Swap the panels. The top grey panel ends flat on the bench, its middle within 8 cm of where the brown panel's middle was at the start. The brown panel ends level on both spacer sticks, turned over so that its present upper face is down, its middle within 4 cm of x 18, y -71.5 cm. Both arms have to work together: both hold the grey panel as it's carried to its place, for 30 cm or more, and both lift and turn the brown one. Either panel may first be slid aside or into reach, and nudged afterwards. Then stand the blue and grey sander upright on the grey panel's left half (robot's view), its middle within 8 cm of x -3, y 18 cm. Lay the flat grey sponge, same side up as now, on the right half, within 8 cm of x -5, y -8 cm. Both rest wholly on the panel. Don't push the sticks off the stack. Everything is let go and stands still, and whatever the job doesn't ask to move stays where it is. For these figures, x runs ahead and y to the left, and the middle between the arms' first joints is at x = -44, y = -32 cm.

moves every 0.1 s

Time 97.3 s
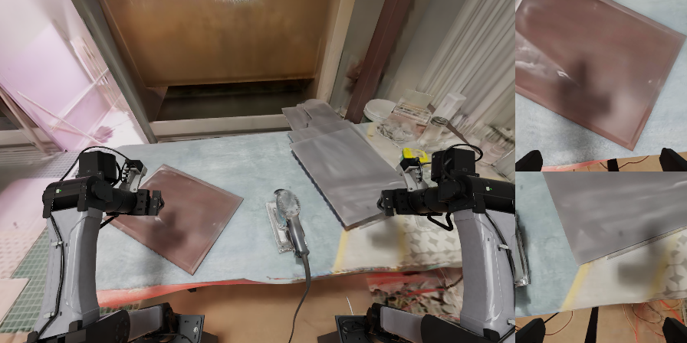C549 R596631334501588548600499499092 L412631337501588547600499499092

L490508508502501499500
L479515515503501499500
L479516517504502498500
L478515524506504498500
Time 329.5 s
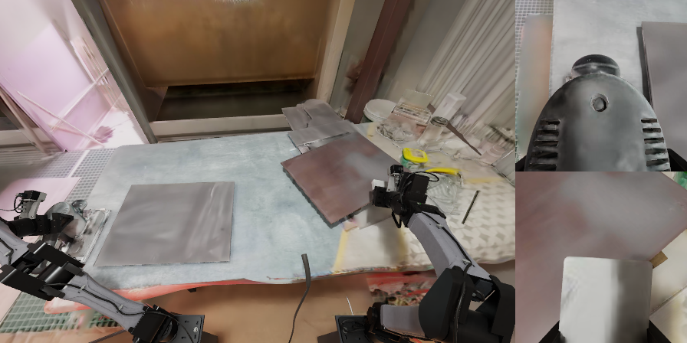C549 R609662367515567573598497482053 L313666345504573568600493502092

R430515493494485503490 L497506504496498506500
R431516492494486503490 L498504504497498506500
R431517492494486502490 L498500503498498507500
R433518491494487502490 L497492504499498508500
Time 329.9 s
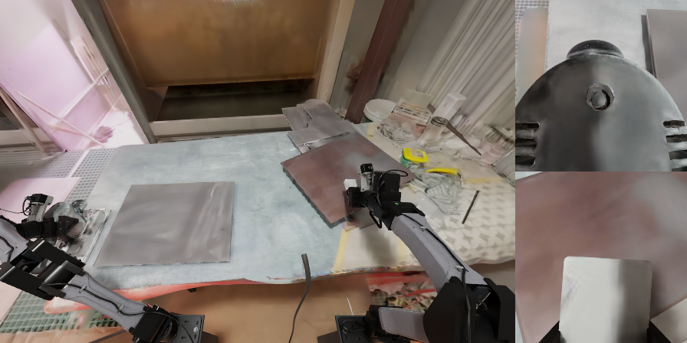C549 R583661368499567574600498504053 L314672345503575566600494502092

R434518490494487501490 L497491504499499507500
R435518490495487501490 L497491504499499505460
R435519491495487500490 L498491504499499505460
R436520492495486500490 L499491504499499504460
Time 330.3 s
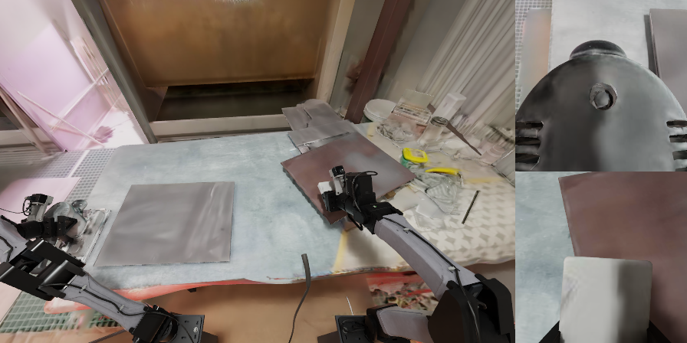C549 R560662365484568572597498524053 L313672345502575566600495502083

R435521495495486500490 L499491504499499504460
R434518497496486500490 L497476508503500508460
R432513500498486501490 L495462512507501511490
R431510500499486501490 L494447516511502515490
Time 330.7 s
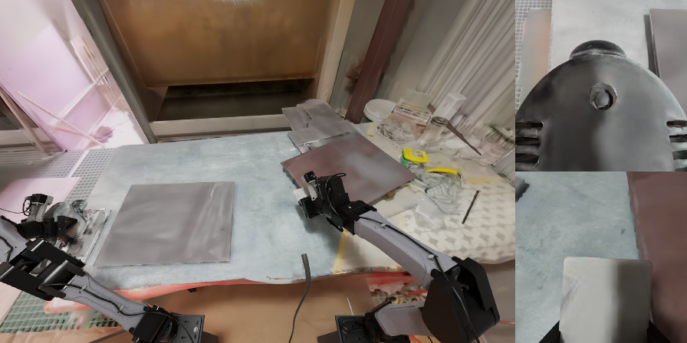C549 R537666362471571564590499543053 L313672345502575566600495502083

R430511501500486501490 L493433519514503518490
R429512501500487501490 L492418522518504522490
R429513500500487501490 L492403525522506525490
R429514500500488501490 L493392527524507528490
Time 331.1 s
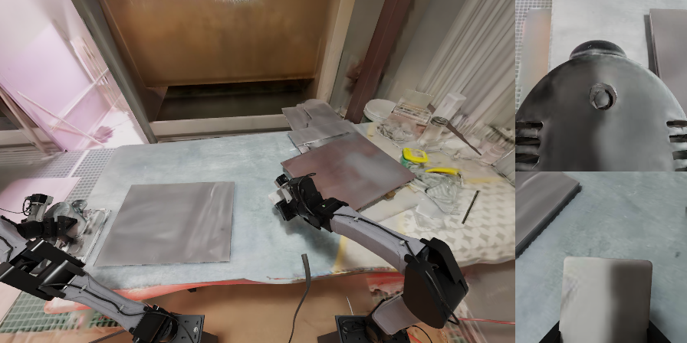C549 R514667360459571558581499559053 L313672345502575566600495502083

R429515500500489501490 L494380529527508531490
R429518500499490501490 L497366527530509532490
R429521500499490501490 L500352524532510534490
R431524499499491500490 L502344521533510534490
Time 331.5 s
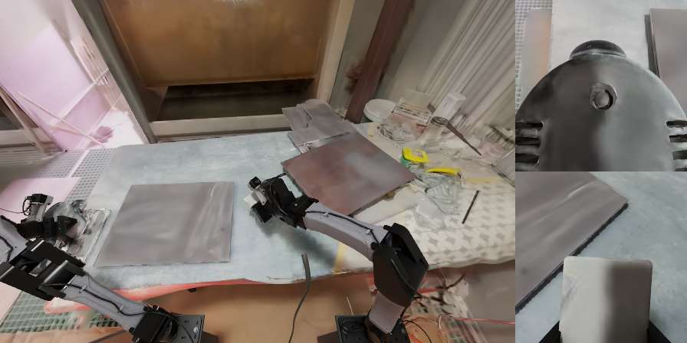C549 R491669359451570552572499570053 L313671345501575566600496503083

R433527498499491500490 L504337519534510534490
R435530496498492500490 L508334517535511533490
R438532496498492499490 L512336516535512532490
R441535495498493499490 L517342512535512530490
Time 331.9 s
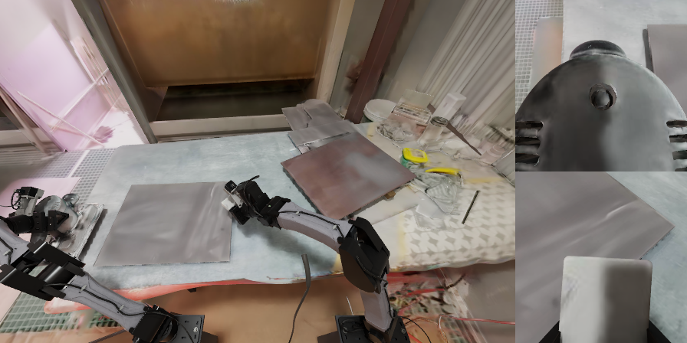C549 R470673359444568548564499577053 L313659345497573568600501503083

R444538494497493498490 L520350509535513528490
R448541492496494497490 L519365511533513527490
R450543492496494496490 L519369513531513528490
R469539493495496495490 L516373517532513529490
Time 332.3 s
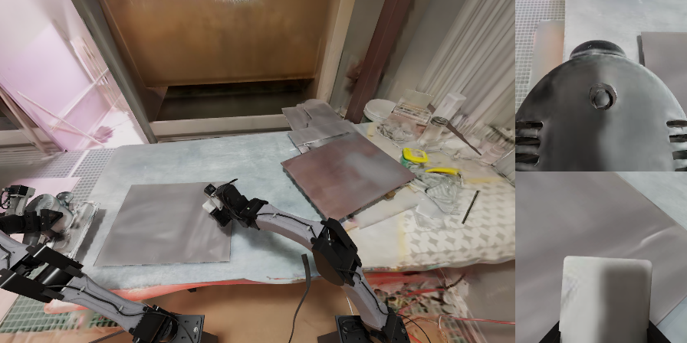C549 R452676358439566545558499581053 L314654342498572569600498504083

R487536494495498495490 L514376520532513530490
R500532496495500494490 L513379521533513531490
R502529498496501495490 L512379521533513531490
R502528499496501496490 L512379521532513531490
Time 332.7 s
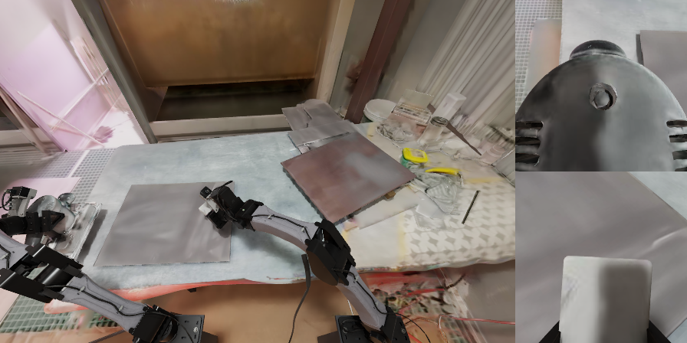C549 R450678357440567543557498582053 L314657342500573569600496504083

R501527499496501496490 L513369520533513532490
R501527499496501496490 L512366521533513534490
R501527499496501496490 L512367521533513534490
R501527499496501496490 L512371521533513532490
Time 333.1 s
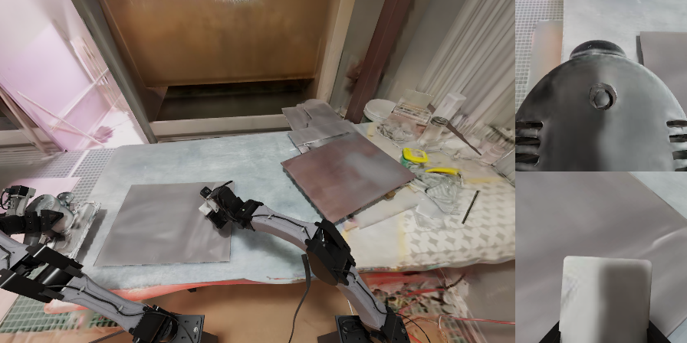C549 R450678357440567543557498582053 L314655342499572569600498503083

R501527499496500496490 L513374520532513531490
R500527499496500496490 L513374520532513531490
R500525499496500497490 L513376520532513531490
R500523500497501497490 L513378520532513531490
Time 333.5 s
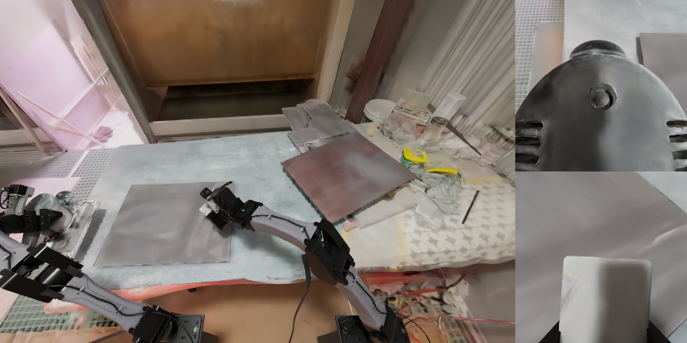C549 R450680357441568543557498582053 L314654343499572569600499503083

R500521500497501497490 L513379520532513530490
R500521500497501497490 L513379520532512530490
R500521500497500497490 L513379520532512530490
R500521500497500497490 L513379520532513530490
R500521500497500497490 L513377520532512531490
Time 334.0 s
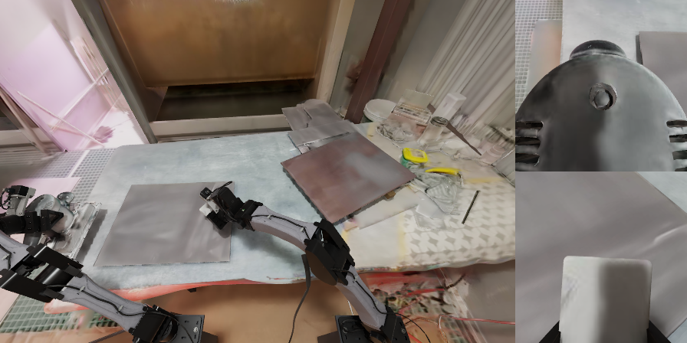C549 R450680357441568543557498582053 L314655342500572569600497503083

R500521500497501497490 L512375520533512532490
R500521500497501498490 L512375521533512531490
R500521500497501498490 L513371520533512532490
R500521500497501497490 L513365520533512533490
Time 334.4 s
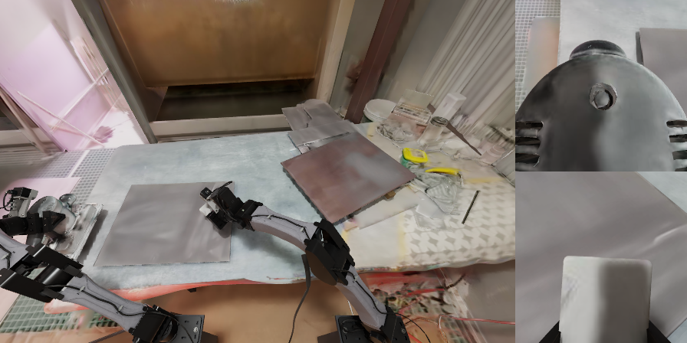C549 R450679357441568543557498582053 L314657342501573568600496503083

R500521500497501497490 L513365520533512533490
R500521500497501498490 L513365520534512533490
R500521500497500498490 L513366520533512533490
R500521500497500498490 L514368520533512533490
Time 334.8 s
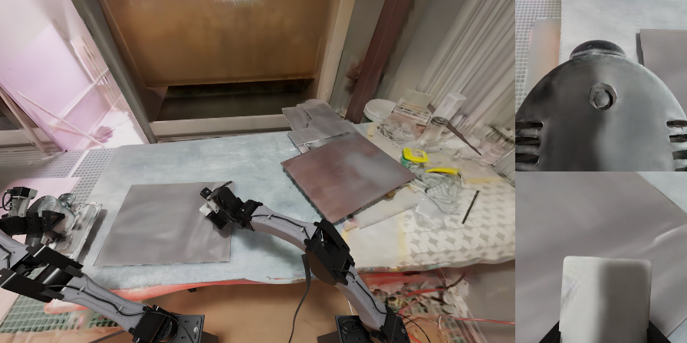C549 R450679357441568543557498582053 L314657342500573569600496503083

R500521500497501498490 L514367520533512533490
R499531500497501497490 L519361518533512533490
R499540500496501496490 L525352516533512534490
R498549500495501496490 L530344515533512535490
